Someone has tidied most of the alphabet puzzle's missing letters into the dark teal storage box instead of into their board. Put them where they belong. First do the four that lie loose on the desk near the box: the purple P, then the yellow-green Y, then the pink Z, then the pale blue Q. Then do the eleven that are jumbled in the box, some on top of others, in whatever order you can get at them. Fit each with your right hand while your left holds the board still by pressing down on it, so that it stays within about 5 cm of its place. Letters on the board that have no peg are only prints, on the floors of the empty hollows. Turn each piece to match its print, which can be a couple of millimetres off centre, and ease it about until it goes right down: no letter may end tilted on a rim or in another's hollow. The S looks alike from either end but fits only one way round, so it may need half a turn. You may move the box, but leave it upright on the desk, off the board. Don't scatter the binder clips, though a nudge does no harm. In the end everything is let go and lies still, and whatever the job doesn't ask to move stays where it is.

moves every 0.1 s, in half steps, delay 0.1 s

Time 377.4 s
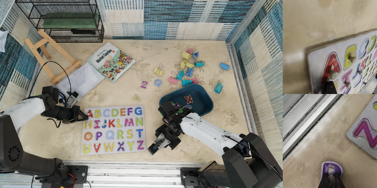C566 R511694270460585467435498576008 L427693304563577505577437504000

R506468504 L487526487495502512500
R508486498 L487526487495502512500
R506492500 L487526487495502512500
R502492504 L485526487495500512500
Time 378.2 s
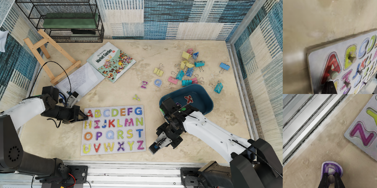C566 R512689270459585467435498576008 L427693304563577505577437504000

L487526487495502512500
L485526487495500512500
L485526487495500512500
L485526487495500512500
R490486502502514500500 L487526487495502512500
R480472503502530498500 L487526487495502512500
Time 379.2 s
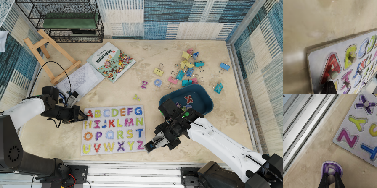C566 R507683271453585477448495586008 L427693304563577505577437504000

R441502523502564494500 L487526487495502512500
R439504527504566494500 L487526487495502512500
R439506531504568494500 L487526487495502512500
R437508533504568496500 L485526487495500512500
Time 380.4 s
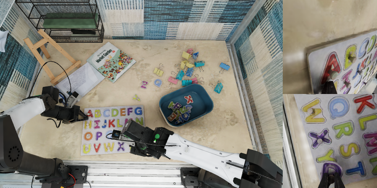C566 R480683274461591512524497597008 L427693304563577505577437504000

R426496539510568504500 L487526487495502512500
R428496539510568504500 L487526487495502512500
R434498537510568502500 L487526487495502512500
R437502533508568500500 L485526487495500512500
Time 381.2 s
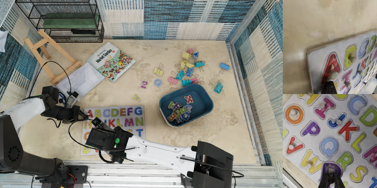C566 R458682280476592532571494570008 L427693304563577505577437504000

R451514526508566496500 L487526487495502512500
R453516524508564496500 L485526487495500512500
R455520522508564494500 L485526487495500512500
R463522520508560492500 L485526487495500512500
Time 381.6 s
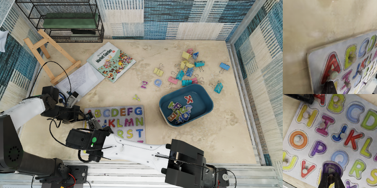C566 R448682283487592536588495547008 L427693304563577505577437504000

R477520517510548492500 L487526487495502512500
R495530512510538492500 L487526487495502512500
R503536512510530492500 L487526487495502512500
R497538512512526493500 L485526487495500512500
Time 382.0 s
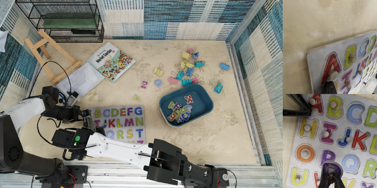C566 R443683284496593536596494528008 L427693304563577505577437504000

R491536512512522495500 L485526487495500512500
R489534513512518495500 L485526487495500512500
R489530513512516495500 L487526487495502512500
R493530512512512497500 L487526487495502512500
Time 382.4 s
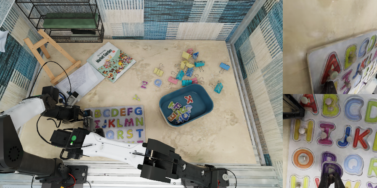C566 R442687285500593536598492519008 L427693304563577505577437504000

R496534510514508495500 L487526487495502512500
R498532510514506495500 L485526487495500512500
R498532510514504495500 L485526487495500512500
R498532510512504495500 L485526487495500512500
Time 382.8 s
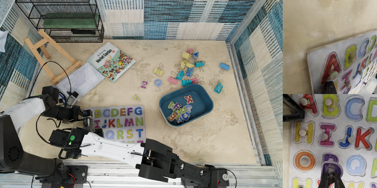C566 R441687285501593536598493517008 L427693304563577505577437504000

R500532510512504495500 L487526487495502512500
R498532510512504495500 L487526487495502512500
R498530510512504495500 L487526487495502512500
R496526510512502497500 L485526487495500512500
R498516508508502498500 L485526487495500512500
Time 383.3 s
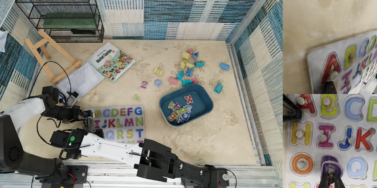C566 R442690285503593538598490515008 L427693304563577505577437504000

R498502506506502500500 L485526487495500512500
R496496506 L487526487495502512500
R496492502 L487526487495502512500
R496494500 L487526487495502512500
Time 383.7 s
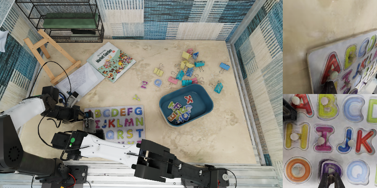C566 R442692286505591541598489514008 L427693304563577505577437504000

R496494500 L485526487495500512500
R496494500 L485526487495500512500
R496496498 L485526487495500512500
L487526487495502512500
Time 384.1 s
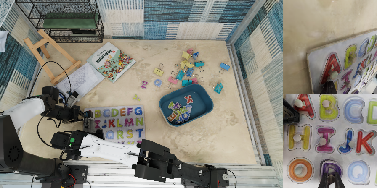C566 R441691286504591541599490514008 L427693304563577505577437504000

R504504498 L487526487495502512500
R506504498 L487526487495502512500
R504504498 L485526487495500512500
R504504498 L485526487495500512500
R504502498 L485526487495500512500
R504502498 L487526487495502512500
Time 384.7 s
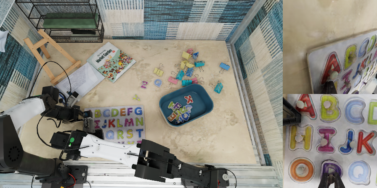C566 R441691286504591541598490514008 L427693304563577505577437504000

L487526487495502512500
L487526487495502512500
R502504494500496502500 L485526487495500512500
R503506488 L485526487495500512500
R501504486500494504500 L485526487495500512500
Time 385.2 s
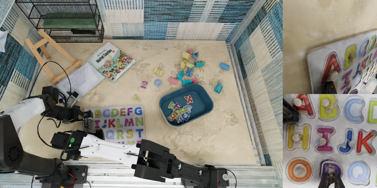C566 R442693286505591541598488514008 L427693304563577505577437504000

R490490490502494510500 L487526487495502512500
R490490496500496510500 L487526487495502512500
R490490498498498508500 L487526487495502512500
R492488498498498508500 L485526487495500512500
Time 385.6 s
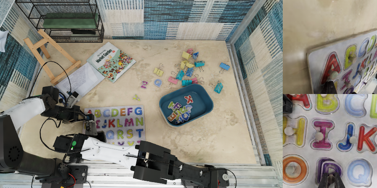C566 R443695284505591542598487516008 L427693304563577505577437504000

R492488500498498506500 L485526487495500512500
R492488500498498506500 L485526487495500512500
R492488500498498506500 L487526487495502512500
R492488500498498506500 L487526487495502512500
R494488500498498506500 L487526487495502512500
R496488500 L485526487495500512500
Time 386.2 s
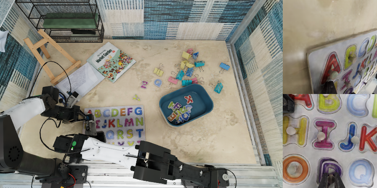C566 R442695284504591542598488516008 L427693304563577505577437504000

R498488500 L485526487495500512500
R498488500 L485526487495500512500
R498488502 L487526487495502512500
R498488502 L487526487495502512500
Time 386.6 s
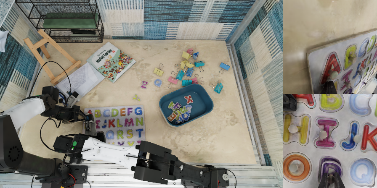C566 R442695284503591541598490517008 L427693304563577505577437504000

R498490502 L487526487495502512500
R500494502 L485526487495500512500
R500496502 L485526487495500512500
L485526487495500512500
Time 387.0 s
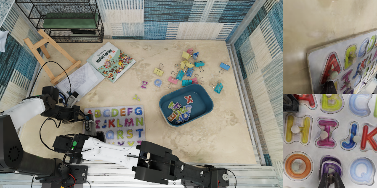C566 R442694284502591541598490517008 L427693304563577505577437504000

L487526487495502512500
L487526487495502512500
R500502504 L487526487495502512500
R500506504 L485526487495500512500
R500510504 L485526487495500512500
R500516502 L485526487495500512500
R500514500 L487526487495502512500
R500514500 L487526487495502512500
R500510502 L485526487495502512500
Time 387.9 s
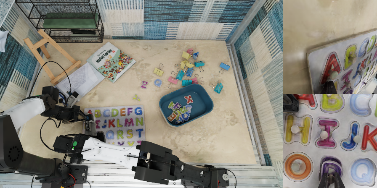C566 R442694284501591541598491517008 L427693304563577505577437504000

R500510502 L485526487495500512500
R500510502 L485526487495500512500
R502510500 L487526487495502512500
R502510500 L487526487495502512500
R502510500 L487526487495502512500
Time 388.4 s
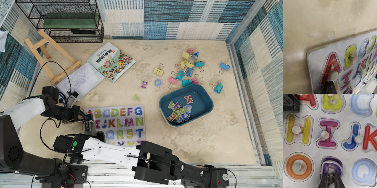C566 R441695284501591541598491517008 L427693304563577505577437504000

R502506502 L485526487495500512500
R500506502 L485526487495500512500
R502506502 L485526487495500512500
R502506500 L487526487495502512500
R502504500 L487526487495502512500
R502504500 L487526487495502512500
R502504502 L485526487495500512500
R502504502 L485526487495500512500
R502504502 L485526487495500512500
R502504500 L487526487495502512500
R498506504 L487526487495502512500
R496508510 L487526487495502512500
R497508512 L485526487495500512500
R495506512502500500500 L485526487495500512500
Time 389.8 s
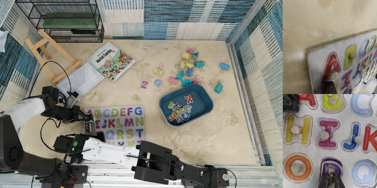C566 R441695284501591541598491518008 L427693304563577505577437504000

R493504512 L485526487495500512500
R490504510 L487526487495502512500
R490504508502502502500 L487526487495502512500
R492504506 L487526487495500512500
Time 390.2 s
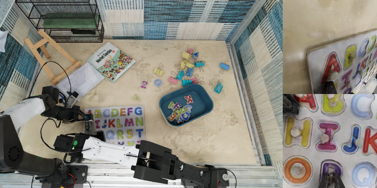C566 R441695285501591542598490518008 L427693304563577505577437504000

R494504504 L485526487495500512500
R492504504 L485526487495500512500
R492504504 L485526487495500512500
R494504504 L487526487495502512500
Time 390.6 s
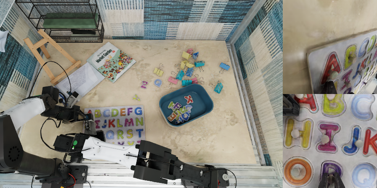C566 R441695285501591542598490518008 L427693304563577505577437504000

R496502502 L487526487495502512500
R496502502 L485526487495500512500
R496502502 L485526487495500512500
R498504502 L485526487495500512500
